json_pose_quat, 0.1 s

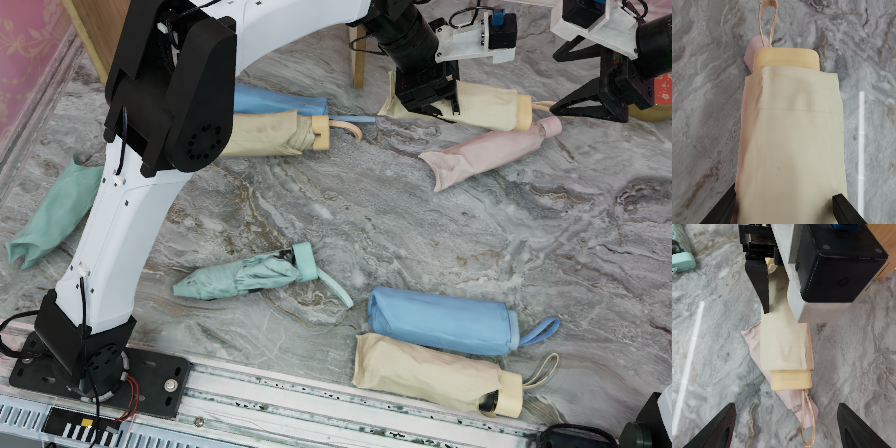R 397 -170 182, 8 68 -73, 99 1 12, 71. L 408 -51 111, 4 -59 -81, -100 -10 2, 52. Camera -120 4 706, 47 9 -88, 19 -98 1
{"right": {"position": [0.397, -0.170, 0.182], "rotation": [0.216, -0.641, -0.675, -0.294], "gripper": 0.071}, "left": {"position": [0.408, -0.051, 0.111], "rotation": [0.214, 0.707, -0.637, 0.223], "gripper": 0.052}}

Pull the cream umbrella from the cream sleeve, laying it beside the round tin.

{"right": {"position": [0.401, -0.173, 0.175], "rotation": [0.241, -0.639, -0.668, -0.296]}, "left": {"position": [0.403, -0.055, 0.130], "rotation": [0.238, 0.669, -0.666, 0.229], "gripper": 0.011}}
